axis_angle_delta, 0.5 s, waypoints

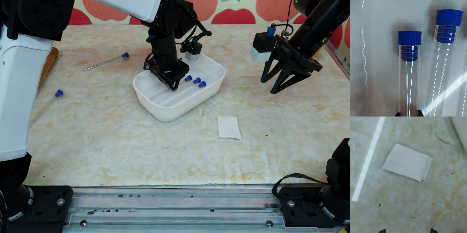R 236 -214 125, -14 44 -88, 95 30 0, 38. L 347 11 20, 16 -13 -98, -74 -67 -3, 12. Camera -198 2 483, 68 0 -74, 0 -100 0

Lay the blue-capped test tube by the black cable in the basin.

right position: 0.0 0.0 0.0; gripper: 3.8
left position: 0.5 -0.8 -0.5; rotation: -0.68 -0.50 -0.54 2.9; gripper: 0.0
